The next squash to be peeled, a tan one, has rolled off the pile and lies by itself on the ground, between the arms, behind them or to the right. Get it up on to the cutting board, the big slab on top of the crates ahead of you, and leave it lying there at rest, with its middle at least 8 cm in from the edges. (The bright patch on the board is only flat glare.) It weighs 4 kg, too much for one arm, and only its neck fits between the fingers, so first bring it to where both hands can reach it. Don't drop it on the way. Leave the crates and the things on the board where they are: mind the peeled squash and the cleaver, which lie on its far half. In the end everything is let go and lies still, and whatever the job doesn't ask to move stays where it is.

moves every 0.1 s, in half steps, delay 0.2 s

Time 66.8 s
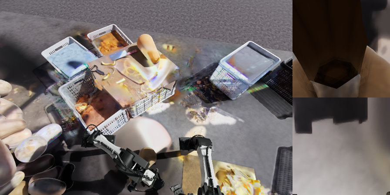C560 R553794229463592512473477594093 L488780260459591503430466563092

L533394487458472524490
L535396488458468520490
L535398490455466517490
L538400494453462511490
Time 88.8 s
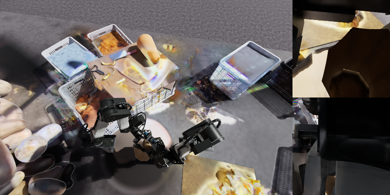C560 R508730302432553551564507577080 L511737299564547439440481422091

R500500500500500500490 L500500500500500500490
hold
L504486500
R500494502 L506470501
R500492502 L506460501
R500494502 L506450501
R500494502 L506442501
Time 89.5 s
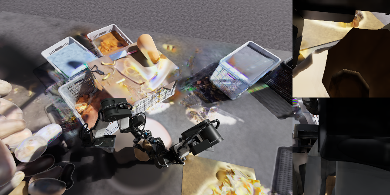C560 R508731302433553552564507577080 L511737299564547439440481422091

R502496502 L510434501
R506500503 L517430504501500492490
R511506505503500494490 L521426506503500490490
R515512507503500492490 L525422507503500488490
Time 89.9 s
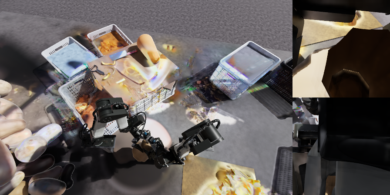C560 R506729301430550551564510576080 L509735299562549438440478423091

R517516506503500490490 L527416507503500486490
R517522506501500488490 L529412505500498484490
R519526506501500488490 L533406505500498482490
R523530508501500486490 L535412506498498482490
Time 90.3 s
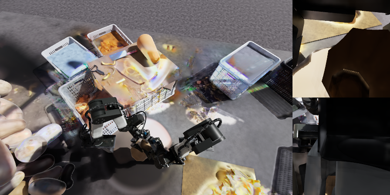C560 R505726301429548552563511577080 L507733299560552439441477423091

R525534507500500484490 L537418506498498480490
R529536509500500482490 L541420508498500478490
R527536509500500482490 L543420508499500476490
R525534507500500482490 L545420509499498476490
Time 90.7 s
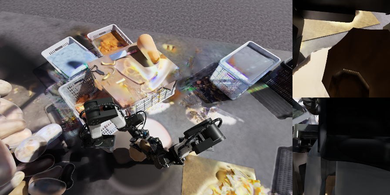C560 R504725301428546552563513576080 L506731298559553439441476423091

R523540508502500484490 L543430510499500472490
R523546508505502485490 L543440510499502470490
R521554510507504487490 L539456512497502468490
R523558512511506489490 L544468514496504462490
R526556513513508489490 L546474513495506456490
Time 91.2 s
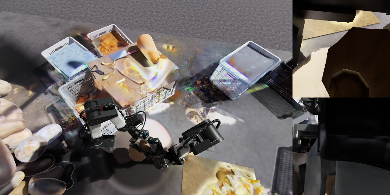C560 R503726301428545552563513576080 L505733298558554439442476422091

R524550516515508492490 L544472514495508454490
R522540516518510496490 L540468514493510452490
R518532518518512502490 L535466512491510453490
R516524518521512506490 L532464513489512451490
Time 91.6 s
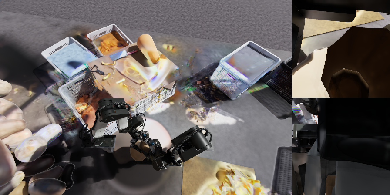C560 R504735301430547555565509575080 L506741299559553440440479423091

R514516517521512510490 L532460513487512449490
R510506515524514514490 L527458511486512447490
R507498513526516517490 L523456512484514445490
R503490514528516521490 L519452510482516444490
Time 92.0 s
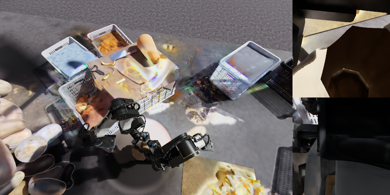C560 R505743302433548556566505575080 L507749300560553440438483423091

R502480516531518527490 L515450512482516444490
R500470516533518529490 L513446513482516442490
R499468514535518528490 L511450511484518443490
R499470512531514525490 L513452509493516450490
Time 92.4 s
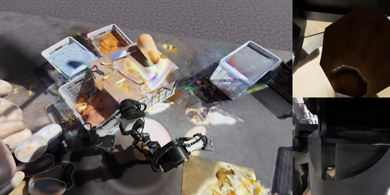C560 R505751303435547560568503573080 L508757300563547438436485424091

R499476510526512521490 L513464509499514456490
R497480510524510516490 L511472509504512459490
R495484511522510514490 L511476507506512461490
R495488509519510512490 L511484507508512465490
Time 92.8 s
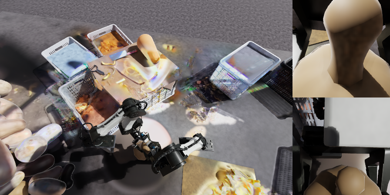C560 R506750303434539564571503571080 L507756301565537434434484427091

R495492507517508510490 L511490507513510467490
R494494505517506508490 L509494507513510468490
R494496505515506507490 L509498507515508470490
R492498505515504507490 L509504507517506472490
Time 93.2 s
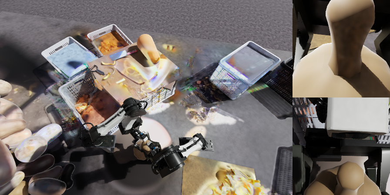C560 R506750304434535567572503569080 L507756302566530431432484428091

R494498503513504505490 L509504507519506474490
R494498503513504505490 L511504507522506476490
R494498503512502503490 L511504507522504476490
R494498503512502503490 L509504505522504476490
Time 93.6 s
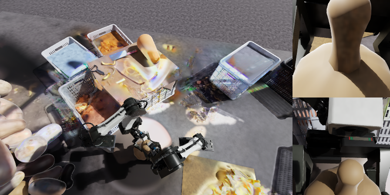C560 R506750304434533568573503569080 L507756302566526430432483429090

R494498503512502503490 L511504505524504475490
R494498503510502503490 L511504507524504477490
R494498503510502503490 L511504505524504477490
R494498503510502501490 L509504505524504477490
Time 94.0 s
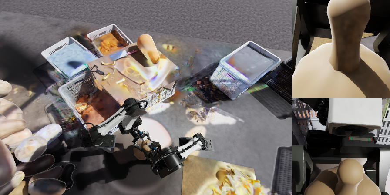C560 R506750304434532568573503569080 L507756302566526430432483429090

R494498503510502501490 L509504505524504477490
R494498503510502501490 L509504505524504477490
R494498503510502501490 L509504505524504479490
R494498503510502501490 L509504505524504479490
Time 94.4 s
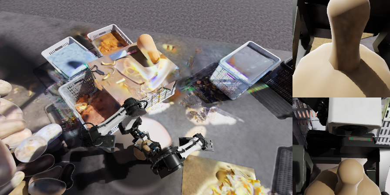C560 R506750304434532568573503569080 L507756302567525430432483429090

R494498503510502501490 L509504505524504479490
R482498500512504503490 L496504504526506481490
R470498497513504505490 L486504501526506483490
R461500496515504505490 L474504499529508485490
R457500496515504505490 L468506497529508487490
R459502496511504505490 L470506497527506489490
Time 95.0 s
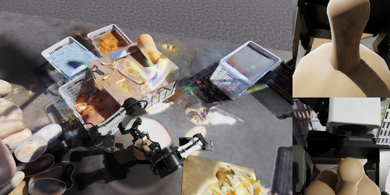C560 R505750304435531569573502568080 L506756302566525429431485430090

R470504499504504504490 L478508498525504491490
R472506499503502506490 L480508498524504496490
R474506499501502506490 L480508500522504498490
R470506499501502508490 L476508499522504500490
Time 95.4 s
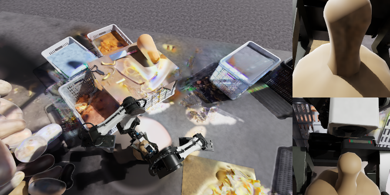C560 R501750303435527571574497568080 L503755301566525429429490431090

R472506499499502508490 L478508498520504500490
R474508499499502510490 L478508498520502500490
R474508499497502510490 L478508498518502502490
R478508498495502511490 L482508498516502502490
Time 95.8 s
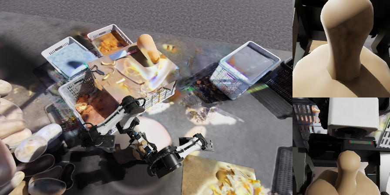C560 R498749303436526572574495567080 L501755301565527429428493431090

R482508500493502511490 L486508499516502502490
R484508500493502511490 L490508501516500502490
R486508499493502511490 L490506501514500503490
R486508499493502511490 L490506501514500503490
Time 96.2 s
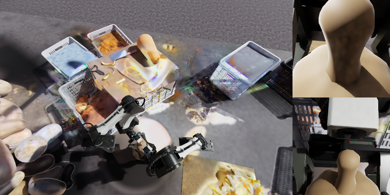C560 R497749303436525573574494567080 L500755301565527429427494431090

R486508499493502511490 L490508499515500505490
R488508499493502511490 L492508501514500503490
R488508499491502513490 L494506501510500503490
R488508499492502515490 L496506500508500501490
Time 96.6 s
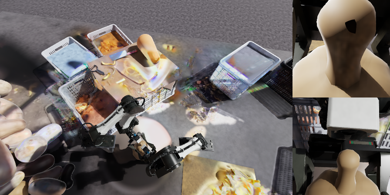C560 R497749303436525573574493567080 L499755301565529430427496431090

R490508499490502515490 L498506502506500501490
R490508499490502515490 L498506502
R490508499490502515490 L498506502
R490508499490502515490 L498506502
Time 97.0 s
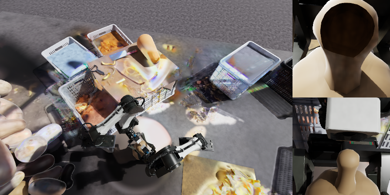C560 R496749303436525573574492567080 L499755301564531430427496431090

R490508499490502515490 L498506502
R492508499490502515490 L498506502
R492508499490502515490 L498506502
R492508499490502515490 L498506502
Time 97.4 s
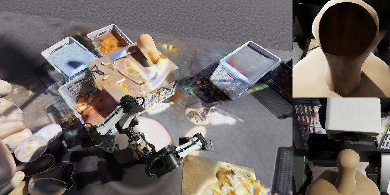C560 R496749303436525573574492567080 L499755301564531430427496432090

R492508499490502515490 L498504502
R492508499490502515490 L498506502
R494506499493502511490 L500506502504500500514
R496506496495500507490 L500506502504500500505
R498504496495500507490 L502512500502498498500
R498504496496500504490 L506512499490494501500
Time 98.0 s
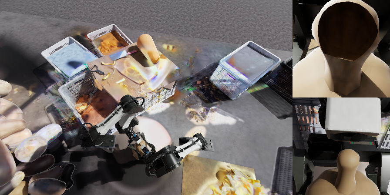C560 R496749303437525573574493567080 L498756301564532430427499432092

R498504496 L504512500485492506500
R495504494 L504512498481492506500
R493504495 L506514499479490508500
R493504495 L506514497479492510500
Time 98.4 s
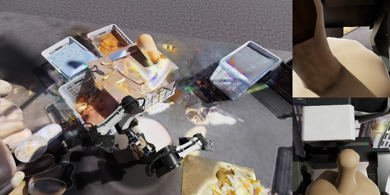C560 R496749303437525573575493566080 L499757300565532432426508433095

R493504495 L506512499481492512500
R493504495 L506512499481494514500
R493504495 L504514498482494516500
R493504495 L504514498482494516500
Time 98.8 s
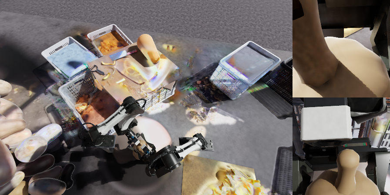C560 R496749303437525573575493566080 L499757300567530432427509432095

R493504495 L504514498482494516500
R493504495 L504512500484494516500
R493504495 L504512500484496516500
R493504495 L504512500484496516500
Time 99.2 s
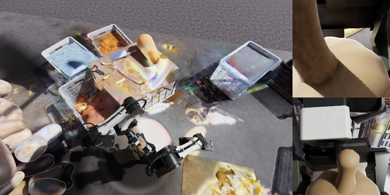C560 R497749303437525573575494566080 L499757300568529432428509432095

R493504495 L504512500484496516500
R491504493 L504512500484496516500
R491504493 L502512500484496516500
R491504493 L502512500484496516500
R495504494 L506514501484496516500
R500504496 L508514503484496516500
R498504496 L508514503484496516500
R497504494 L504514502484494518500
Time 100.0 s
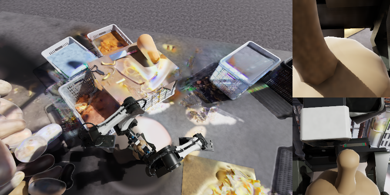C560 R497749303437525574575494566080 L499757300568528432428508432095

R495504494 L504514502486494518500
R495504494 L504514502486494518500
R493504495 L504514502486494516500
R493504495 L504514502486494516500
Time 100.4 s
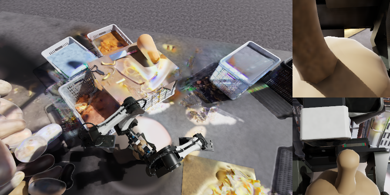C560 R497749304437525574575495566080 L499757301567528432427508432095

R493504495 L504514502486494516500
R493504495 L504514502486494518500
R493504495 L504514502486494518500
R493504493 L504514502486494518500
R493504495 L504514502486494516500
R493504495 L504514502486494516500
R493504495 L504514502486494516500
R493504495 L504514502486494518500
R493504495 L504514502486494518500
R491504491 L504514502486494516500
R489504489 L504514502486494516500
R489504489 L504514502486494516500
R489504489 L504516502486494516500
R489504489 L502516502484494516500
R489504489 L502516502484494516500
R487504489 L502516502486494516500
R487504489 L504514502486494516500
R487504489 L504514502486494516500
R487504489 L502514502486494516500
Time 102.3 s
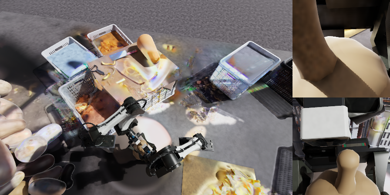C560 R498749304437525574575495566080 L500757301568527431427508432095

R487504489 L502516502486494518500
R487504489 L502516502486494518500
R487504489 L502516502486494518500
R487504489 L504514502486494516500
R487504489 L504514502486494516500
R487504489 L504514502486494516500
R487504489 L502516502486494518500
R487504489 L502520502493498511500
R487504489 L502524502500500502500
R487504489 L504522502
R487504489 L502522500
R487504489 L502522502
R487504489 L502522502
R487504489 L502522502
R487504489 L502522502
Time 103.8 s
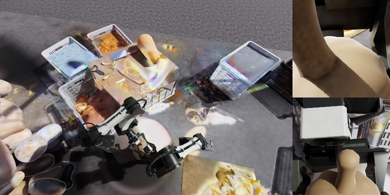C560 R498749304437525574575495566080 L500757301567526431427508432095

R487504489 L502522502
R487504489 L502522502
R487504489 L502522502
R487504489 L502522502
R487504489 L502522502
R487504489 L502522502
R487504489 L502522502
R487504489 L502522502
R487504489 L502522502
R489504491 L502516502497496510500
R491504491 L502510504492496515500
R493504493 L502504504488494519500
R495504492 L502498504484492522500
R495504492 L502498504484492522500
R495504492 L502500504484492522500
R495504492 L502500504484492520500
R495504492 L502500504484492520500
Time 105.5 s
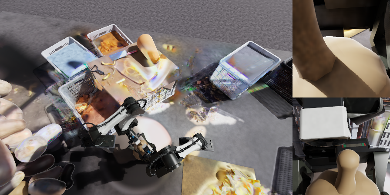C560 R498749304437525574575495566080 L500757301567526431427508432095

R495504492 L502500504484492520500
R495504492 L502500504484492520500
R495504492 L502500504484492520500
R493504493 L500500504484492520500
R493504491 L500502502484492518500
R491504491 L498502502486494516500
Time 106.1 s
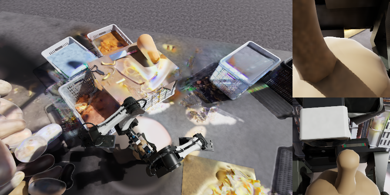C560 R498749304437525574576496565080 L500757301567527431427507432095

R491504491 L498502500489494511500
R491504491 L496502500493496509500
R491504491 L496502498494498505500
R491504491 L496502498
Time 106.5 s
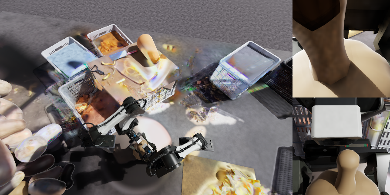C560 R498749304438525574576496565080 L501757301567528431428500430095

R491504491 L496502496
R491504491 L496502496
R491504491 L496502496
R491504491500494500514 L496504496502502498460
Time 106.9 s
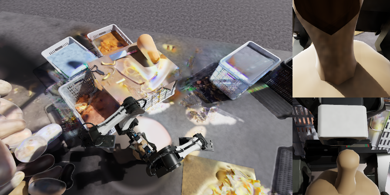C560 R498749304438525574576496565080 L501757301567528431429497429095

R491504491500494500514 L496504496504504496460
R491504491500494500513 L496504496504504496460
R487486493505500508500 L496504496504504496460
R488488499503502512500 L498504498504502496460
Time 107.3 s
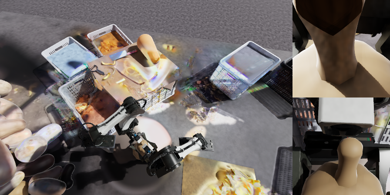C560 R499752303437529572573494568092 L501757301567528431429497429093

R490490503504502516500
R490490503504504516500
R491492507504504516500
R493492509503504514500
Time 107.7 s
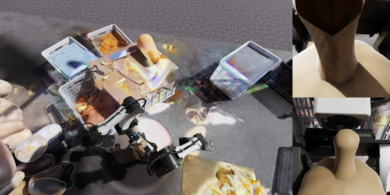C560 R499753303435530570573497568093 L500757301567527431429497430092

R493490509505504512500 L502504500
R493488509507504507500 L502504500
R493488509509504505500 L502504500
R493488509508504503500 L502504500
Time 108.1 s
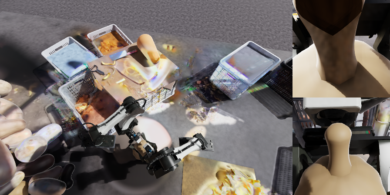C560 R498753303434528570573502568093 L500757301567527431429498430092

R493488509508504503500 L502504500
R493488509508504503500 L502504500
R493488509508504503500 L502504500
R493488509508504503500 L502504500
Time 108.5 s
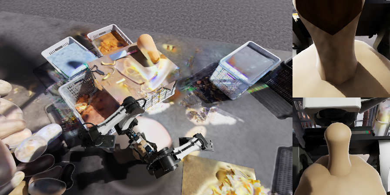C560 R498753303434528570573502568093 L500757301567527431429498430092

R493488509508504503500 L502504500
R493488509508504503500 L502504500
R493488509508504503500 L502504500
R493488509508504503500 L504504500
R493488509508504503500 L504504500
R489478507511504507500 L502504500
R484468504513504509500 L504504500
R484474504511504507500 L504504502
R486478503509506509500 L504504502
R486484503505506510500 L504504502
R486490505505506508500 L504504502
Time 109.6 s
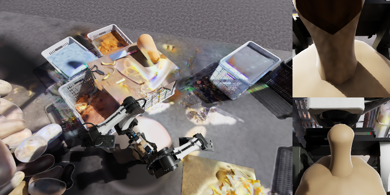C560 R498753303434528569572499569093 L500757301567527431429498430092

R488490505505506508500 L504504502
R490490505505506506500 L504504502
R491490507505506506500 L504504502
R491490507505506506500 L504504502
R491490507507506505500 L504504502
R491490507507506505500 L504504502
R491490507507506505500 L504504502
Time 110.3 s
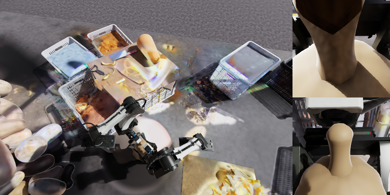C560 R498753303434528569572500569093 L500757301567527431429498430092

R491490507507506505500 L504504502
R491490507507506505500 L504504502
R491490507507506505500 L504504502
R491490507507506505500 L504504502
R491490507507506505500 L504504502
R491490507507506505500 L504504502
R489480507509508507500 L504504502
R487472509509508507500 L504504502
R487476509509508507500 L504504502
R487480509509508507500 L504504502
R485480508509508509500 L504504502
R487478509509508507500 L504504502
R487478509509508507500 L504504502
R487478509509508507500 L504504502
R487480509509508507500 L504504502
R487480509509508507500 L504504502
R487478509509508507500 L504504502
R487480509509508507500 L504504502
R487480509509508507500 L504504502
R487480509509508507500 L504504502
R487480509509508507500 L504504502
R487480509509508507500 L504504502
R487480509509508507500 L504504502
R487472509511508509500 L504504502
R487464509511508511500 L504504502
R487464507511508511500 L504504502
R485466508511508511500 L504504502
R483466506509508513500 L504504502
R483466506507508513500 L504504502
R485468506507508513500 L504504502
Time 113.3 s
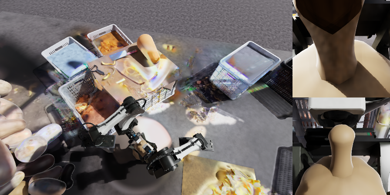C560 R498753303434528569572498570093 L500757301567527431429498430092

R483468506508508515500 L504504502
R483468506506508515500 L504504502
R485468506506510515500 L504504502
R485468506506510515500 L504504502
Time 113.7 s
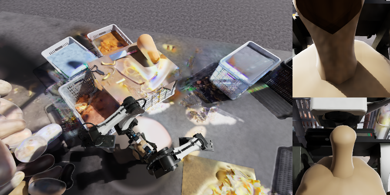C560 R498753303433528569572497570093 L499757301567527431429498430092

R485468506506510515500 L504504502
R487468507506510515500 L504504502
R487468507506510515500 L504504502
R485468508506510515500 L504504502
R485468506506510515500 L504504502
R485468506506510515500 L504504502
R486472505506510515460 L504504502
R488474505506510515460 L504504502
R491472507508510515460 L504504502
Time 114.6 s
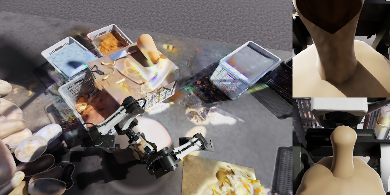C560 R498753303433528569572497570093 L499757301567527431429498430092

R493472507508510515460 L504504502
R493472507508510515460 L504504502
R491472507508510515490 L504504502
R491472507508510515490 L504504502
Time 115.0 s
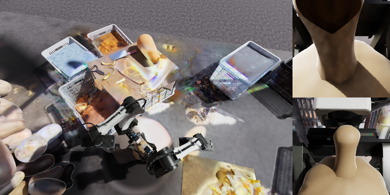C560 R498753302433528569571498570085 L499757301567527431429498430092

R491472507506510515490 L504504502
R493472509507510513490 L504504502
R493472509507510513490 L504504502
R493472509507510513490 L504504502
R493472509507510513490 L504504502
R493474509507510513490 L504504502
R493474509507510513490 L504504502
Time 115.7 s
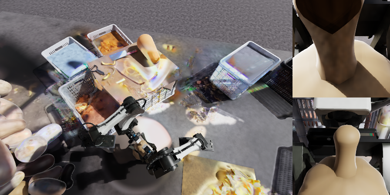C560 R498753302433528569571498570085 L499757301567527431429498430092

R493474509507510513490 L504504502
R493474509505510514490 L504504502
R493474509505510514490 L504504502
R493474507505510514490 L504504502
